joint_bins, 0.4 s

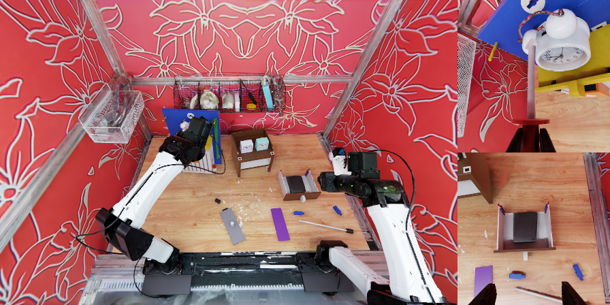R joints -1 51 67 -66 -2 -2, 228 -309 268, 64 0 -77, 0 -100 0, 59. L joints -29 83 93 -58 -48 15, 360 247 349, 74 44 -50, -6 -70 -71, 13. Camera -153 63 862, 66 0 -75, -1 -100 -1

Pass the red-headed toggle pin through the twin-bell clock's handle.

128 128 128 128 128 128 162 132 141 143 127 132 130 0
